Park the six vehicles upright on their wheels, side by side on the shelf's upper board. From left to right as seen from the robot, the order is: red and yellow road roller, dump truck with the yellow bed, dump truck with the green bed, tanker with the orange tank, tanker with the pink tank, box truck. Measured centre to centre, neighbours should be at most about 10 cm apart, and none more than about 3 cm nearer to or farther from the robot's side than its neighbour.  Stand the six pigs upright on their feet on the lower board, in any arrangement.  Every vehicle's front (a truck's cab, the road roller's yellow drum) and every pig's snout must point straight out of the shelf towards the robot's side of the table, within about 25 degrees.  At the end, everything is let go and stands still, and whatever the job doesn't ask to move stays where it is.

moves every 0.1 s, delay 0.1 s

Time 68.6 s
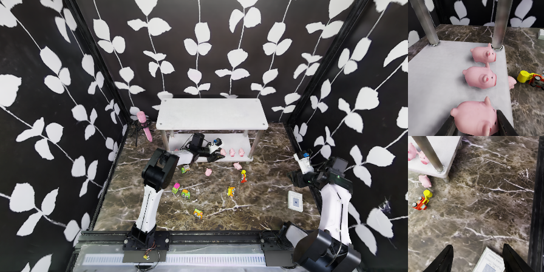C551 R609684343481577561596501528058 L532708385590539519520500402050

L499498500500500500522
L499498500
L488490494498502501500
L477483488497504502500
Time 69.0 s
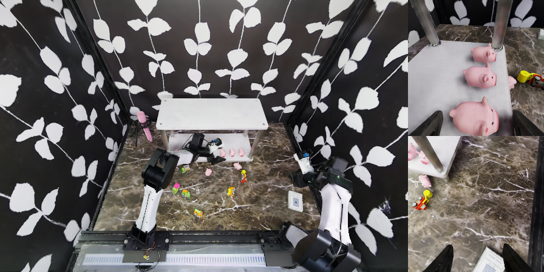C551 R609684343481577561596501528058 L532708385590539518520500402080

L467482489497499506500
L463483492499493510500
L455495482496486520500
L446509474492481530500
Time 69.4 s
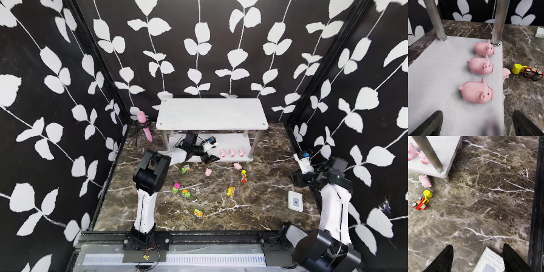C551 R609684343481577561596501528058 L522703383587544521524499403080

L439514463486475535500
L436514459483472536500
L438513451480470536500
L441512446478468536500
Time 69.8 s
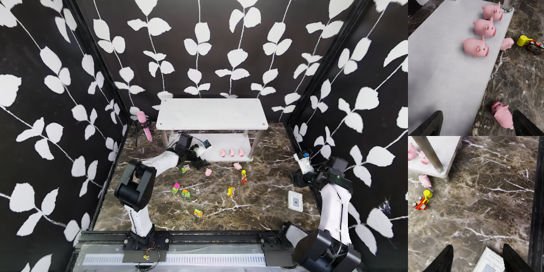C551 R609684343481577561596501528058 L505702373564570532545500411080

L449508441477468534494
L452505439477468533494
L455508437474468533493
L457508438471468533500
